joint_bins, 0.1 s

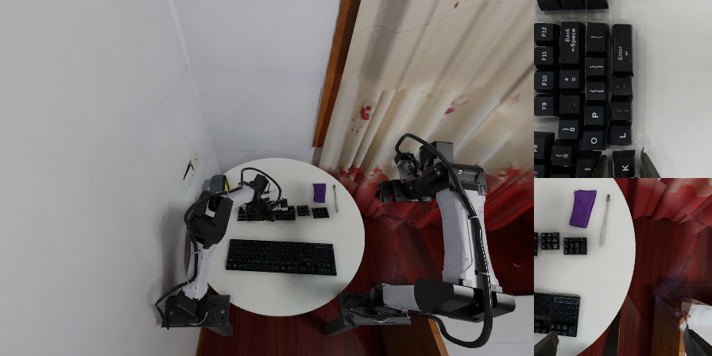R joints -12 77 99 -85 -7 -12, 275 -347 319, 46 2 -89, 3 -100 -1, 92. L joints -27 127 88 -39 27 60, 375 40 19, -3 -49 -87, -100 0 3, 22. Camera -127 53 883, 65 1 -76, -1 -100 -2

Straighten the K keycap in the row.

128 128 128 128 128 128 255 128 125 129 128 127 128 59
